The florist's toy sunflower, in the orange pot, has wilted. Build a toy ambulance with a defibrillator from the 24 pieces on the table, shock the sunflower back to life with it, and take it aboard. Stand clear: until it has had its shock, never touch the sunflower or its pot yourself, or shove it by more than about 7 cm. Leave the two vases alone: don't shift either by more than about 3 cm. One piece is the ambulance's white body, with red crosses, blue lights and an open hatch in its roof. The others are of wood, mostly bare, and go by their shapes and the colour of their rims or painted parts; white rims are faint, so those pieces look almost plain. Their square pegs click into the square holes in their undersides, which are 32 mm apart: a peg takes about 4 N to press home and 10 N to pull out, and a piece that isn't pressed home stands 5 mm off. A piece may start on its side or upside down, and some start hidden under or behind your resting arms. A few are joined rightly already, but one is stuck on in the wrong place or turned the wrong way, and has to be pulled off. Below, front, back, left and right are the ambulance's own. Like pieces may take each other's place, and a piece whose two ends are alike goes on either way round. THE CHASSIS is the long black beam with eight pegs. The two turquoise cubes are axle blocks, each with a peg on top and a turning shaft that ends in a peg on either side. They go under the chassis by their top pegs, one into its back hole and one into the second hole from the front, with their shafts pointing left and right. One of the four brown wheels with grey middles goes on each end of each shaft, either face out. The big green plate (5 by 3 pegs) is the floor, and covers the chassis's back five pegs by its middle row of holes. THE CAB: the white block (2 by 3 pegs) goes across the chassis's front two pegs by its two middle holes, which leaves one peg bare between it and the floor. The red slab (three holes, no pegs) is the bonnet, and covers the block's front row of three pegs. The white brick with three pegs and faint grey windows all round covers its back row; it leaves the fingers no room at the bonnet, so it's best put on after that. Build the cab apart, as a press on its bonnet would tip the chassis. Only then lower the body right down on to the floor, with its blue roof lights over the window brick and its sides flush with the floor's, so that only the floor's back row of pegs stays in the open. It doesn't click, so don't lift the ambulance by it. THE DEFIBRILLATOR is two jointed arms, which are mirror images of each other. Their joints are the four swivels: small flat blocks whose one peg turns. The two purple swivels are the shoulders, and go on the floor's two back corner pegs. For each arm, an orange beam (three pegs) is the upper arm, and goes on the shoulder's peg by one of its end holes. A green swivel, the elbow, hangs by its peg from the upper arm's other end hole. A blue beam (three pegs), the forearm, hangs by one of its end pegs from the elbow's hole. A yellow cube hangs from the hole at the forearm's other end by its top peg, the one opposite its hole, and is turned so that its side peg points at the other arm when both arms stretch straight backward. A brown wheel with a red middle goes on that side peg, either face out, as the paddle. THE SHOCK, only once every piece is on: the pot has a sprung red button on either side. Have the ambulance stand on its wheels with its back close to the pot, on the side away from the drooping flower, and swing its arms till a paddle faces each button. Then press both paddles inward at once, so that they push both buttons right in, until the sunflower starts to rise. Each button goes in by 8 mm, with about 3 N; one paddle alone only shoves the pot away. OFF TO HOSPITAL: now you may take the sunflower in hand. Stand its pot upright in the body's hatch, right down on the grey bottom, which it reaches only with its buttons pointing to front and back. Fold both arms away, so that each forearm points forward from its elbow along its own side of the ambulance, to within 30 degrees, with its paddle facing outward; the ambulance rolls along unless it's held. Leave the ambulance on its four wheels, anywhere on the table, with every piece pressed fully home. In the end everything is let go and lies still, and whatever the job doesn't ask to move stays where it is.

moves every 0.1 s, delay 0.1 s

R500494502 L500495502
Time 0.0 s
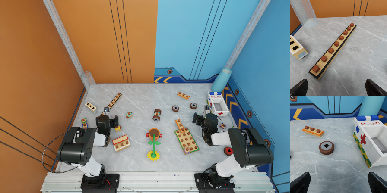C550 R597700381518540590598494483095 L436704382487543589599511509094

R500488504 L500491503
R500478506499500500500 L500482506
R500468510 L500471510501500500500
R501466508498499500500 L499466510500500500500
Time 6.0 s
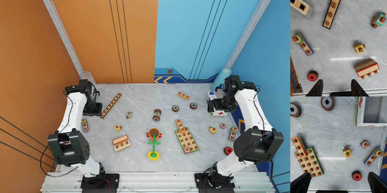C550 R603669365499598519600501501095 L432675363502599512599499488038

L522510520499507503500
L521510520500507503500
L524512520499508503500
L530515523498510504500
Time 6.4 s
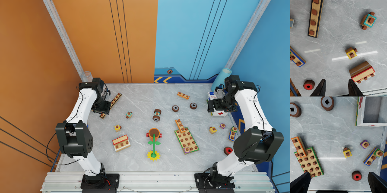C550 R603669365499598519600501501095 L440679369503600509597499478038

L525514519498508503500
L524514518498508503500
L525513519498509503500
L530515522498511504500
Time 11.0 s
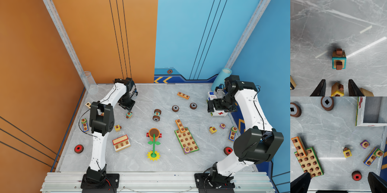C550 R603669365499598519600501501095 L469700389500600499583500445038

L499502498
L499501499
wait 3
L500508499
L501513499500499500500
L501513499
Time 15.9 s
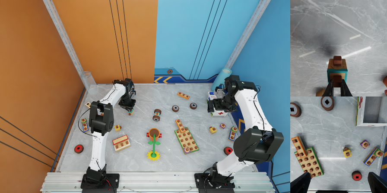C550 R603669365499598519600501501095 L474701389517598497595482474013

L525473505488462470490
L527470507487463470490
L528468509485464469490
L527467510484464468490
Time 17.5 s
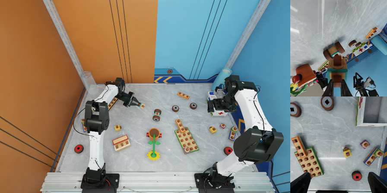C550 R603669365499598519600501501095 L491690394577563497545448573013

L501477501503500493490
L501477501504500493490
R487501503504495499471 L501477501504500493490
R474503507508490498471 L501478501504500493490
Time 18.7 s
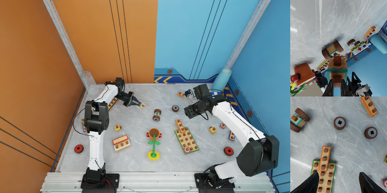C550 R565677371488590543588490547066 L491689394579561497543447573013

R428491531533475502500 L501485500503500497490
R426489532533475504500 L501491500
R423492532533475505500 L501493500
R422496531532475505500 L501494500
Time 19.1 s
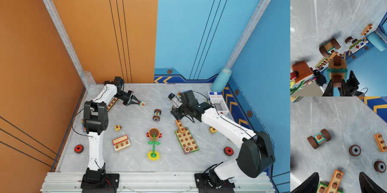C550 R540680377470575559569474568066 L491686394581559498542445572013

R422495529532475506500 L501494500
R420490528532475508500 L501494500
R419487526533475510500 L501494500
R418487523532475512500 L501494500
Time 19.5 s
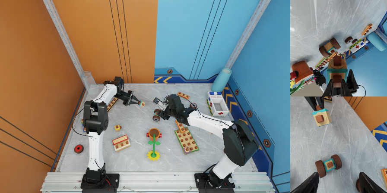C550 R518686384453561564551459576066 L491686394581559499542445572013

R435496520527481511500 L500495500
R451502519521487511500 L500496500
R465493520517492510500
R470485522514495510500
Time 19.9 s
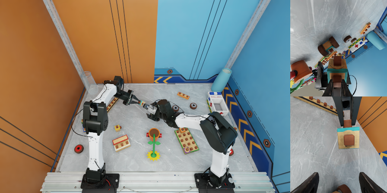C550 R504696388443552563541451577066 L491684394581558499541444572013

R475475517512497509500
R481471511510498509500
R487475504508498507500
R489480502506498506500
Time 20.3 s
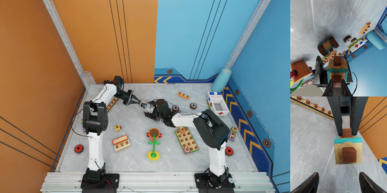C550 R500696393440546565541448575066 L491684394581558499541444572013

R490481501506498505500
R490481501506498505500
R490481501506498505500
R489481501506498506500
R489481501506498506500
R491483501505498505500
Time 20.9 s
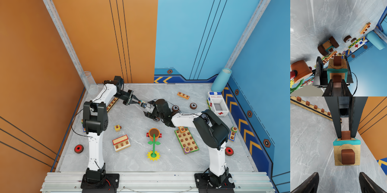C550 R500695393439545566542448574066 L491684394581558499541443572013

R492485501504499504500
R493486501504499504500
R493486501504499504500
R493487501504499504500
R493487501504499504500
R494487501504499504500
R494487501504499504500
R494487501504499504500
R494487501504499504500
R494487501504499504500
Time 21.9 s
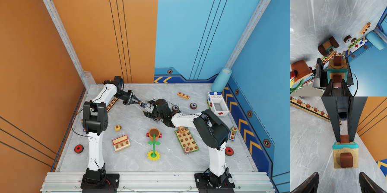C550 R499694393439544566542447574066 L491684394581558499541444572013

R494489501503499503500
R495492500502499502500
R497494500
R499495500
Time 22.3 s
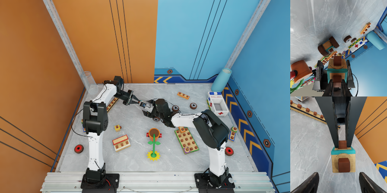C550 R498692393437541566542446573066 L491684394581558499541444572013

R499496500
R499496501
R496491501502500499500
R493486502502500498500
R492484502503501496500
R494486502502502495500
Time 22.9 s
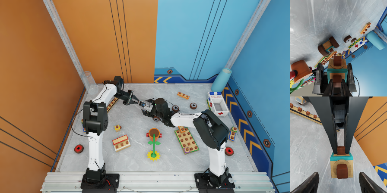C550 R495688394436538566542445572066 L491684394581558499541444572013

R500494501500502494500
R504499501499502495500
R506501501499503496500
R506501501499503497500
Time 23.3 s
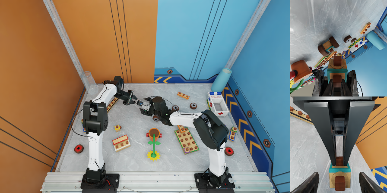C550 R493687393437539567540443572066 L491684394581558499541444572013

R506499501499503497500
R505499501499502498500
R505499501499502498500
R505498501
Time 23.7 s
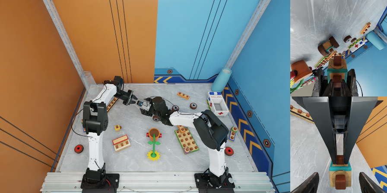C550 R494687394437540567540443572066 L491684394581558499541444572013

R505498501
R505498501
R505498501
R505498501
R504497501
R503496501
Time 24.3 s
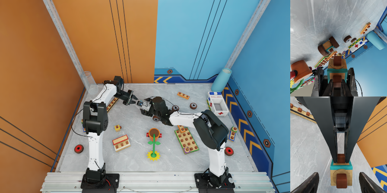C550 R494689393438542567540443572066 L491684394581558499541444572013

R502494502
R502492502
R501492502
R501492501
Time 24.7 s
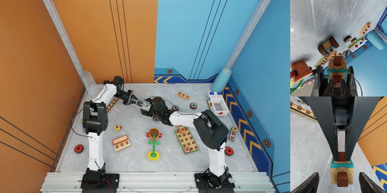C550 R495689393439543567539443572066 L491684394581558499541444572013

R501492501
R501492501
R501492501
R501492501
R501492501
R501493501
R501495501
R500497501
R500499501
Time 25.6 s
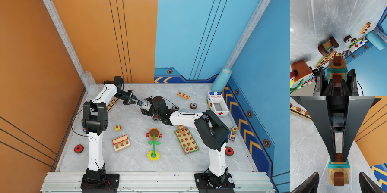C550 R495687393439542567540443572066 L491684394581558499541444572013

hold
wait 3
R499502503
R497503505
R496504505
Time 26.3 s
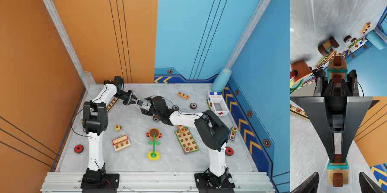C550 R494686394439541568540443571066 L491684394581558499541444572013

R495509505
R496516505
R496519505497500498500
R496524505497500497500
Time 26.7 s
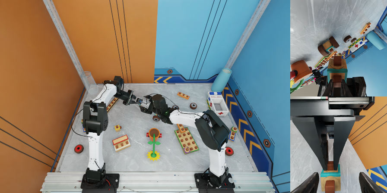C550 R493681396438537569542441569066 L491684394581558499541444572013

R495529506496500496500
R497530504496500496500
R498529503496500496500
R500526501496500497500
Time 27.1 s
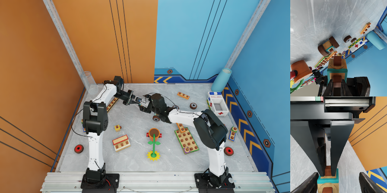C550 R492682397438538569541441570066 L491684394581558499541444572013

R500525501496500497500
R499525501496500497500
R499525500496500497500
R499525500496500497500
R500525501496500497500
R500525501496500497500
R500525501496500497500
R499525500496500497500
R499525500496500497500
R500522500497500498500
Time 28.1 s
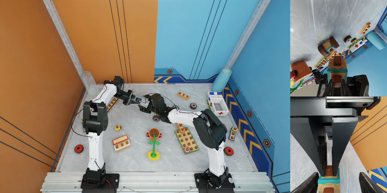C550 R492684397438539568541442570066 L491684394581558499541444572013

R500517500497500498500
R500515500
R500515500
R500515500
R499515500
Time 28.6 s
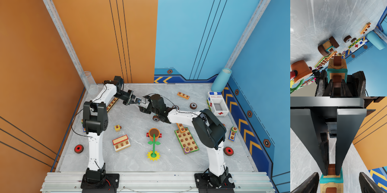C550 R492685397438540568541442571066 L491684394581558499541444572013

R499514499
R499509500
R500504500
R500503500
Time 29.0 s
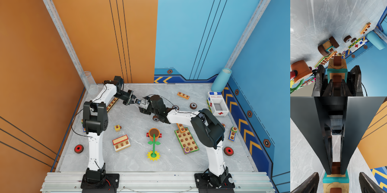C550 R492688397439541567540442571066 L491684394581558499541444572013

R500503500
R500503500
R500503500
R499503499
R499503499
R499503499500500500460
R500502500500500500460
R500502500500500500460
R500501501500500501469
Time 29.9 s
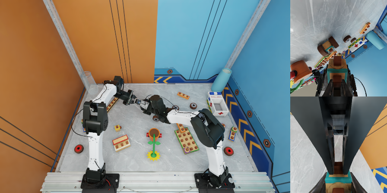C550 R492688397439542567539443572031 L491684394581558500541443571013

R500501501500500500470
R500501500500500500470
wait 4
L500501499499500500515
L500501499499500500515
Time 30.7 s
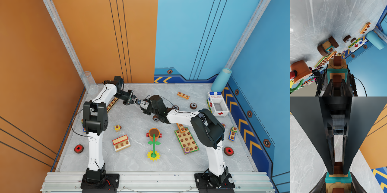C550 R492688397439542567539443572031 L491684394581558500541443571014

L500501499499500500513
hold
hold
hold
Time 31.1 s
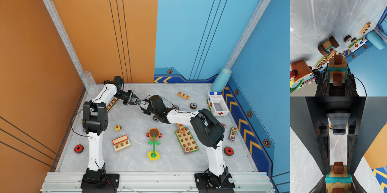C550 R492689397439542567539443572031 L491684394581558499541444572027

L491494501
L482488501
L473480502
L468475503
L474481500
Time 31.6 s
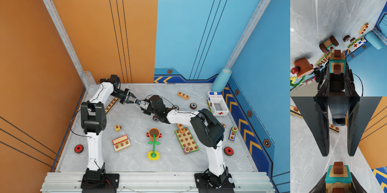C550 R492689397439542567539443572031 L484678395581559502540442571027

L482489496499502499500
L493499494497503499500
L500502495497502499500
L502502499
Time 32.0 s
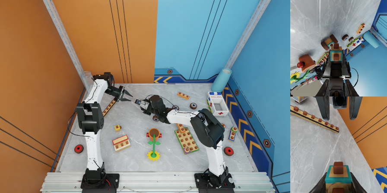C550 R492689397439542567539443572031 L478675394581559501541443571027

L502502501
L502502502
L502502502
L502502502
L502502502
L502501502
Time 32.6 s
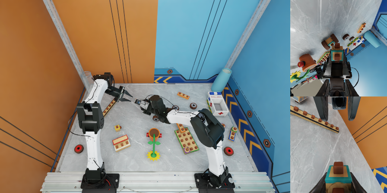C550 R492689397439542567539443572031 L479675394581559500541443571027

L502500501
L502500501
R509501502496504501490 L502500501
R518502503491507501490 L502500501
R532503504483513501490 L502500501
R545504505476518500490 L502500501
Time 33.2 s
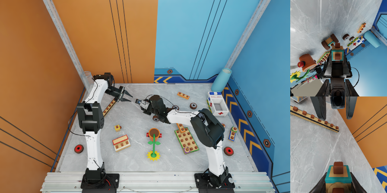C550 R493690397440544567541446573031 L479675394581558500541443571027

R553499505473523501490 L502500501
R553490504474524502490 L501500501
R551486503475526503490
R551489501474526502490
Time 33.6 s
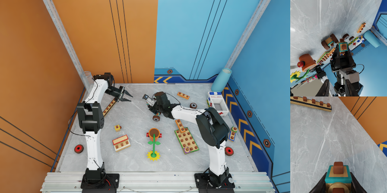C550 R509694401455562564559466573031 L479675395581558500541443571027

R552494499474527502490
R554497496473527501490
R554499494474528501490
R553499493474528500490
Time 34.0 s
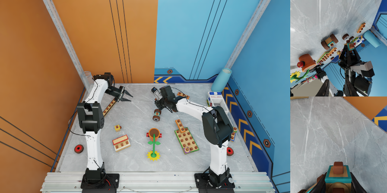C550 R522693403468574560575482563031 L479675395581558500541443571027

R552502493474528500490
R552508492473528499490
R552516490472528498490
R552521486471528497490
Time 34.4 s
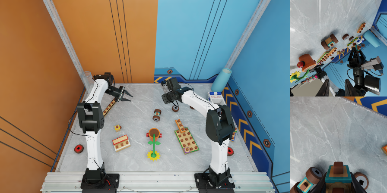C550 R538689407481584551592497540031 L479675395581558500541443571027

R551521484471528496490
R549517483473527496490
R543523482476524496490
R537532480478520496490
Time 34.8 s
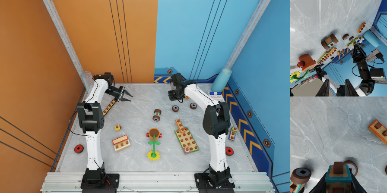C550 R551693409492592537599503515031 L479675395581558500541443571027

R524533479483513496490
R514529481487508497490
R508517483491504497490
R507511485493502497490
